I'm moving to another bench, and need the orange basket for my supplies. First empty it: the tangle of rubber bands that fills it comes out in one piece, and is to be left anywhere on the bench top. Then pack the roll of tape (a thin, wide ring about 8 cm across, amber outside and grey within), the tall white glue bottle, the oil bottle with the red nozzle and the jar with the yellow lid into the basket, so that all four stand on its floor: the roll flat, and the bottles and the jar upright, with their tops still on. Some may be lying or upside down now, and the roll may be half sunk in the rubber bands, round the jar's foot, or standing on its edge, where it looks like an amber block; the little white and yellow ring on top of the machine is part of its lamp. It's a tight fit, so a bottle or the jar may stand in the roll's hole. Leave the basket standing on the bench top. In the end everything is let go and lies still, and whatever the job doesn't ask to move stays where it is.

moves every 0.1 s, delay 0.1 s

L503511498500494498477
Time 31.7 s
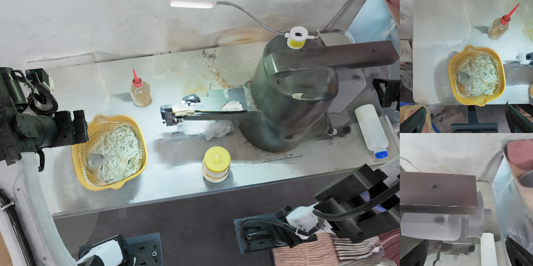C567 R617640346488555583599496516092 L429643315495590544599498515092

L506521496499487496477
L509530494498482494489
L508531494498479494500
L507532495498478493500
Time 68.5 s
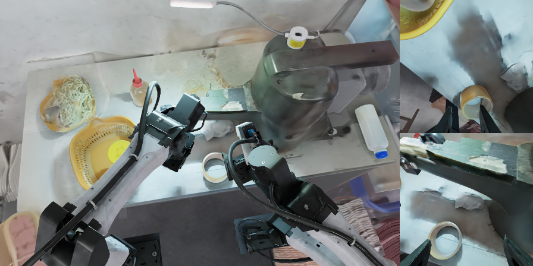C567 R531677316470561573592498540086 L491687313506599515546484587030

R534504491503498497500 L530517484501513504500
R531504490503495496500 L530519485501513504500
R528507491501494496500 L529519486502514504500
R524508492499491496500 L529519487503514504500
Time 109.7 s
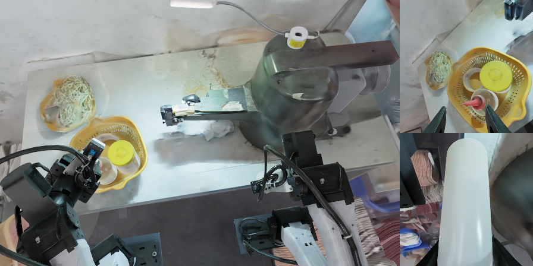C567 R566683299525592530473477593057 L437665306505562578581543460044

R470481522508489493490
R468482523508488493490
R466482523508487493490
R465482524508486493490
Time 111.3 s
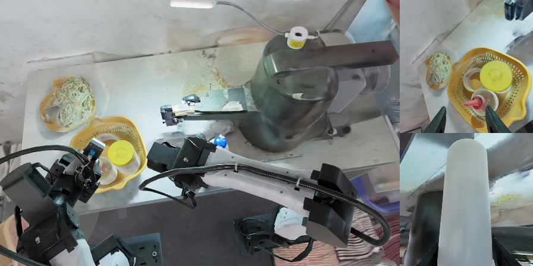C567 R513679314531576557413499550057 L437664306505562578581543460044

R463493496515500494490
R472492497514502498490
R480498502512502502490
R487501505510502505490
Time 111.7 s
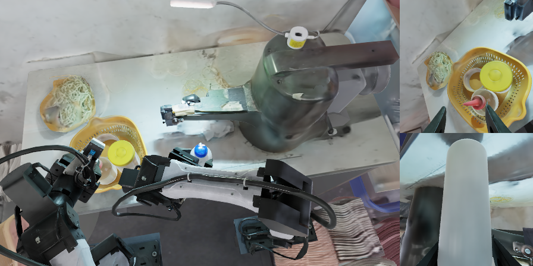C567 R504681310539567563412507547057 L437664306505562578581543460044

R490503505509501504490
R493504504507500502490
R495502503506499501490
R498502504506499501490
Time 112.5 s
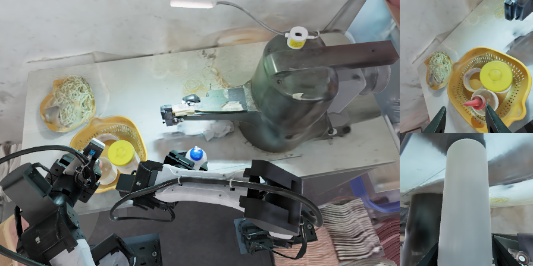C567 R501686311538566565413502549057 L437664306505562578581543460044

R500503503505499500490
R500503502504499499490
R501503501
R500503501
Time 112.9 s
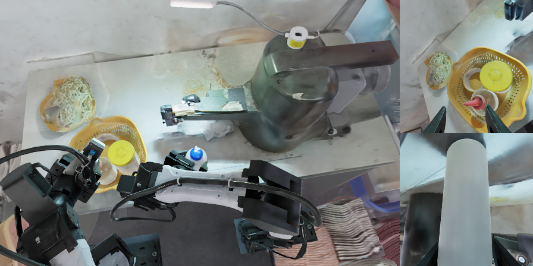C567 R501686311538565566413501549057 L437664306505562578581543460044

R500503501
R500503501
R500503501
R500502500
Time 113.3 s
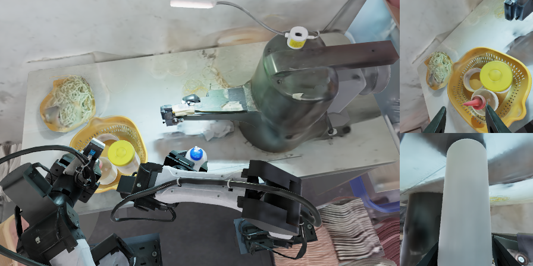C567 R501686311538564567412501548057 L437664306505562578581543460044

R500502500
hold
hold
hold
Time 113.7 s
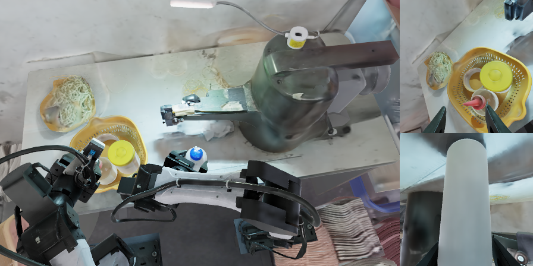C567 R501687312538562568412501548057 L437664306505562578581543460044

hold
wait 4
R500502499499501500530 L500500500500500500539
R500501499499501500530 L500500500500500500539
R501501499499501500525 L500500500500500500519
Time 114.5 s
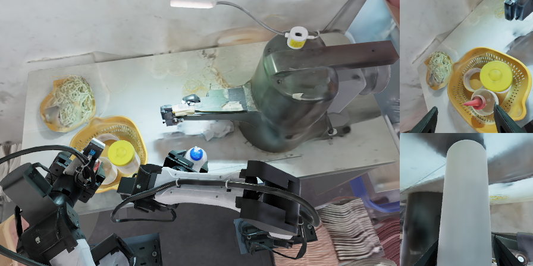C567 R501688311538563568412501548073 L437664306505562578581543460073

R501495501
R501494502
R500494502
R500494501
R501480501503499508500
R501466501505499514500
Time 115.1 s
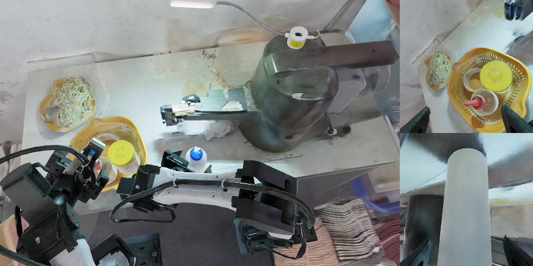C567 R501688311538564567413501549086 L437664306505562578581543460083

R502454501506499520500
R502453501506499522500
R503465489500493516500 L514499501498503499500
R504476477494486509500 L529497501496505498500
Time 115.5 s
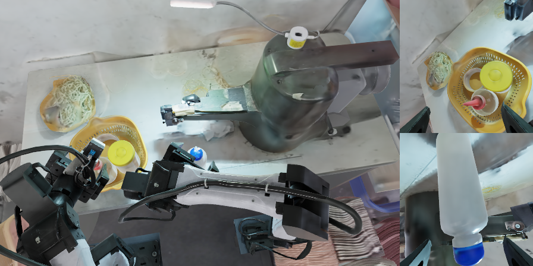C567 R502675311524567570415481548086 L438664306506562578581543460083

R504490466490481502500 L538495501494504497500
R504499460488478499500 L536497499493501496500
R506506458489478496500 L532501499490497496500
R508509457491479494500 L531505499489496495500
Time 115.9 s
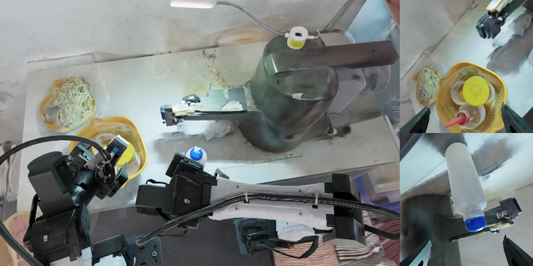C567 R504670301507573568409477535086 L452662307518564575575540447083

R509513459494480492500 L530507502488495495500
R509517461497481491500 L529510503486494496500
R511517463502481490500 L530510504486494496500
R511516465506481491500 L530508504487494497500
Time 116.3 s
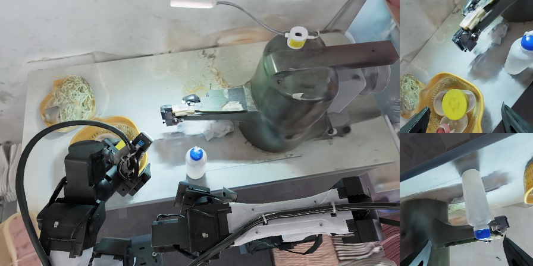C567 R508674287498576565402487513086 L466662308526571566573530439083

R507509478506489496500 L531508504488495497500
R503502492504496500500 L532507505488496497500
R500498501503500502500 L533508504488496497500
R500499502 L535507504488497497500
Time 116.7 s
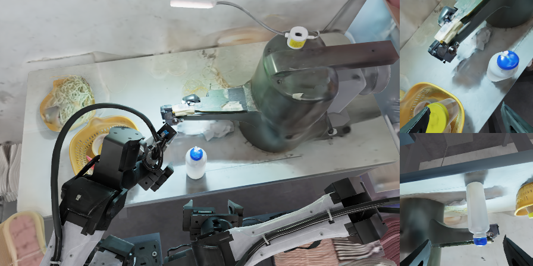C567 R510677280495574567400493500086 L480664309531577555573519434083

L533510502489497498500
L528508501491497498500
L522508500492497499500
L512506501495497500500
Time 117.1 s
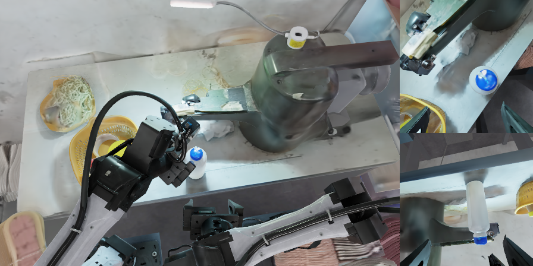C567 R510677280494573568400493500086 L492667310534583545572508431083

L510505501496497500500
L510505500497498500500
L512505500497499501500
L510505501497499501500
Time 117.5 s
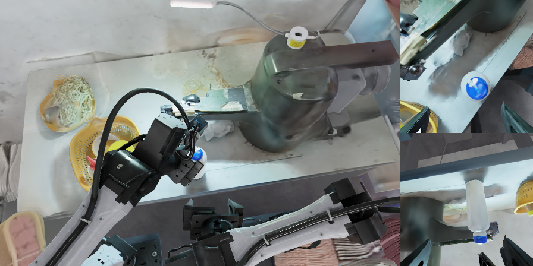C567 R510677280494573568400492499086 L496668310535584541572504431083

L509504502497498501500
L508505501498498501500
L508505501498499501500
L507505501
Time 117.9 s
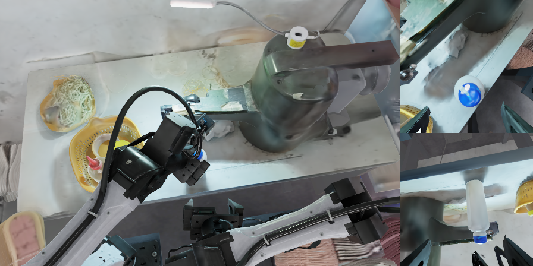C567 R510677280494573568400492499086 L499669310535585539572502430083

L504504502
L502503501
L500502502
L500502502
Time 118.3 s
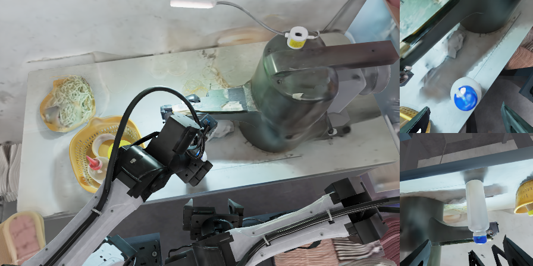C567 R510677280494573568400492499086 L501670310536585538571501430083

L500502502
L500502502
L500502502
L499501502
hold
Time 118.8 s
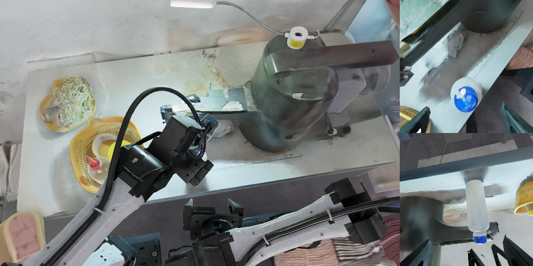C567 R510677280494573568400492499086 L501670310535586538572502431083

hold
hold
hold
L502513502495500502500
L504524505492500505500
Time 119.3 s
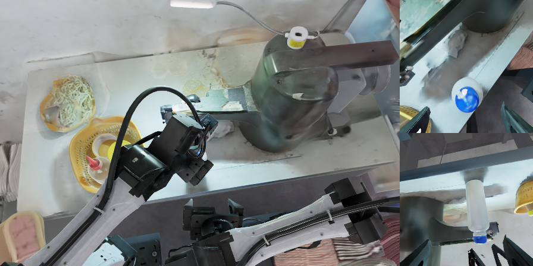C567 R510677280494573568400492499086 L501670310534586538572502431083

L504523504493500505500
L502522502493500504500
L501518501494500503500
L501519501494500504500
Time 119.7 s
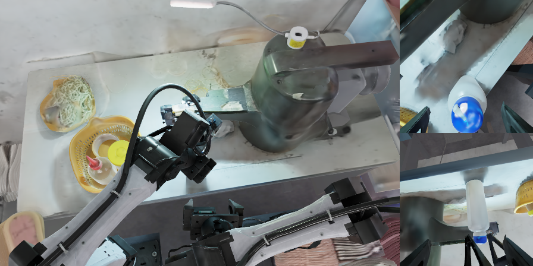C567 R510677280494573568400492499086 L502678312528590532572501431083

L501517500494500503500
L500514500495500503500
L500511499496500502500
L499510499496500502500
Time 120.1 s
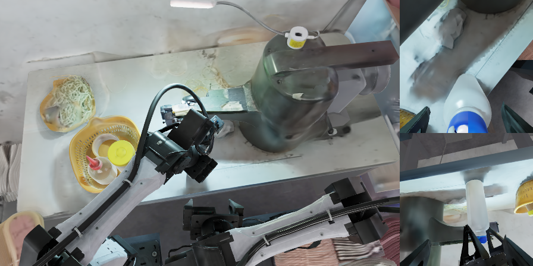C567 R510677280494573568400492499086 L502683312524593526572501431083

L499510499497500502500
L499510499496500502500
L499511499496500502500
L499508498497500501500
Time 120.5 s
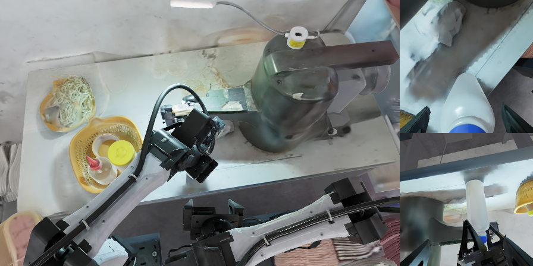C567 R510677280494573568400492499086 L502686312522595524572500431083

L499504498
L499502498
L499502498
L499502498
L499502498
L499502498
L498502499
L499502499
L499502498
L499502498
L499502498
L499502498
L499502498
L499502498499500500460
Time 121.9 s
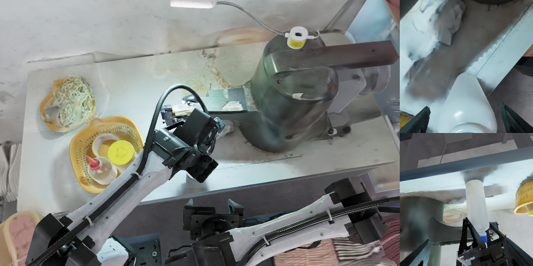C567 R510677280494573568400492499086 L502687312522595523572500431083

L499502498499500500460
L499502499499500500460
L499502499499500500460
L499502499499500500460
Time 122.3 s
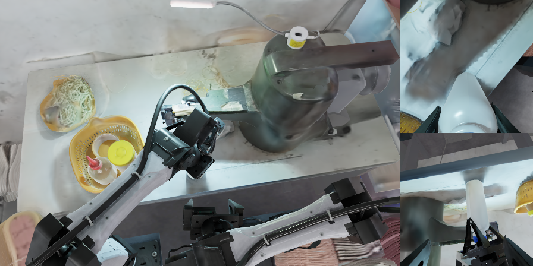C567 R510677280494573568400492499086 L502687312522595523572500431056

L499502499499500500460
L497486496502499497490
L494470493505499494490
L488457492505495494490
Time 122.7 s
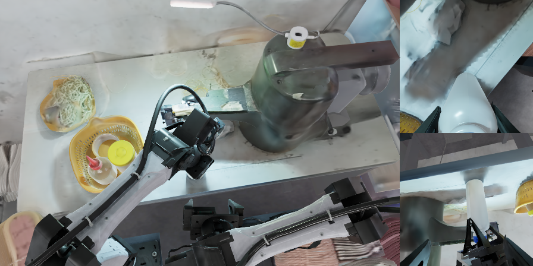C567 R510677280494573568400492499086 L502687311522595522572499431056

L486448497505492493490
L482447506505489494490
L481446513507488494490
L477449514508488496490
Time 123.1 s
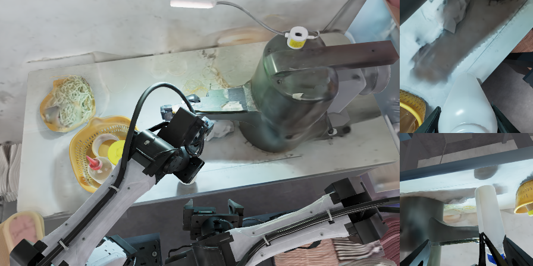C567 R510677280494573568400492499086 L495677307521595521577497436056

L474452515509489497490
L470454516511489499490
L467456517513489501490
L465456517514489502490
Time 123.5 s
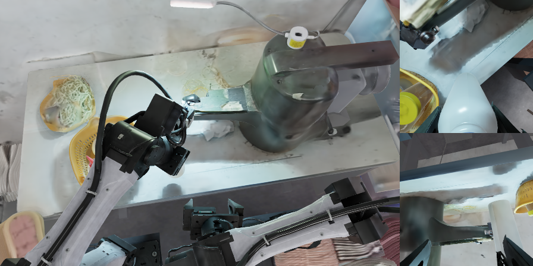C567 R510677280494573568400492499086 L486667309519595525585497447056

L463457517515489504490
L460459516516489505490
L458461515517489506490
L455464514517489507490
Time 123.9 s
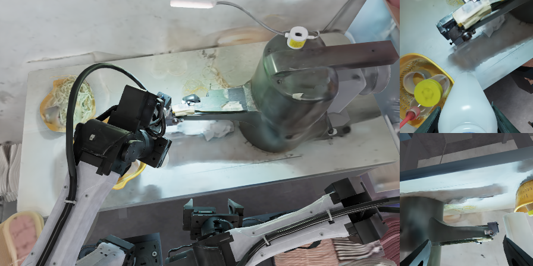C567 R510677280494573568400492499086 L475659312513593534591502458056

L454467514517489507490
L453470514516489507490
L452472514516490506490
L452476513515490505490
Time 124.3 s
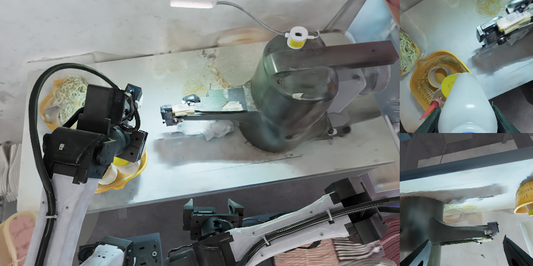C567 R510677280494573568400492499086 L461654316504589545596510472056

L453480511514490505490
L457490509510491503490
L460497509508491501490
L469507509506493498490
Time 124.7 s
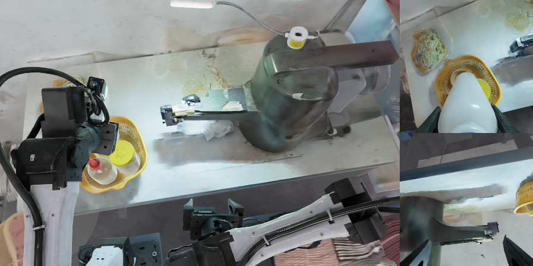C567 R510677280494573568400492499086 L445651319494584554598514489056

L478511508504495497490
L486511505503497497490
L492502504504499499490
L496502504503499499490
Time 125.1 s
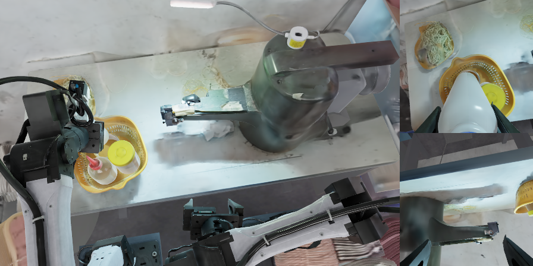C567 R510677280494573568400492499086 L437658321493583555599510497056

L497501504503498499490
L497503504503497499490
L496502503503497499490
L496500503503496498490
